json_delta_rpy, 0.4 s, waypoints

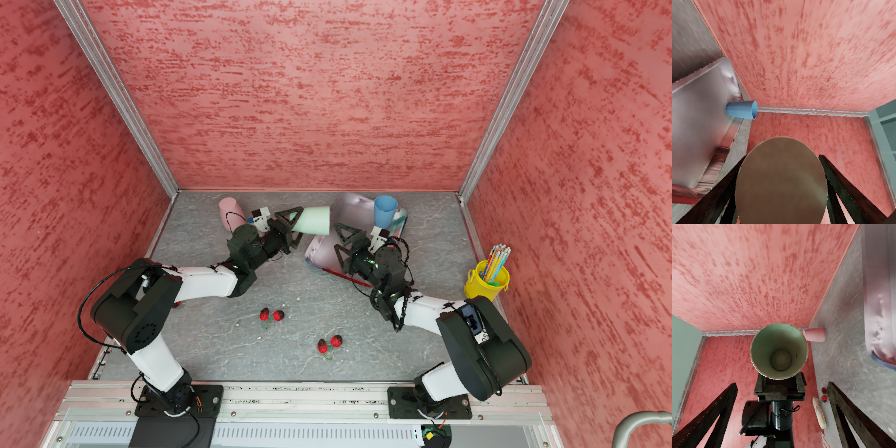R 353 -79 225, 76 64 -2, -2 -1 -100, 93. L 412 26 229, 75 -66 -1, 1 0 100, 69. Camera -147 -69 895, 63 0 -77, 1 -100 1

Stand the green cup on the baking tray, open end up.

{"right": {"position": {"x": 53.5, "y": 45.7, "z": 2.0}, "rotation": {"roll": -0.3, "pitch": 0.3, "yaw": 0.5}, "grip": 1.00}, "left": {"position": {"x": 0.0, "y": 0.0, "z": -0.7}, "grip": 0.61}}
